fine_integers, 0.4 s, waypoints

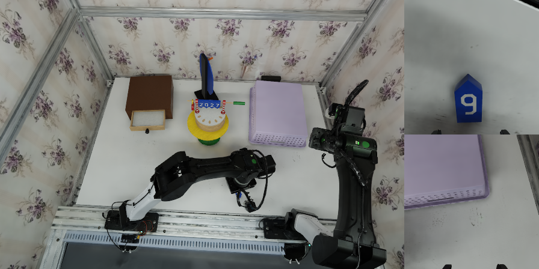R 263 -358 257, 55 -12 -83, -21 -98 0, 32. L 149 -104 40, 0 2 -100, -35 94 2, 41. Camera -140 16 950, 50 3 -86, 5 -100 -1
26291,-35821,25699,29248,-3076,8998,3197,14898,-10420,4009,-5549,30867,281,4146

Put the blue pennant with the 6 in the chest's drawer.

26285,-35819,25710,29303,-3013,8931,3196,13899,-10901,1348,-5783,30874,277,4028
